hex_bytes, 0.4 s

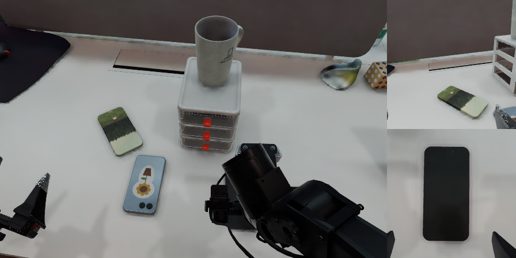R 108 504 199, 2 88 47, 100 0 -4, 87. L -294 423 216, 32 -3 95, 95 4 -32, 87. Camera 601, 0 81 59, 100 0 0

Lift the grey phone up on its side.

8547F59708007FA807000800800800800800800017
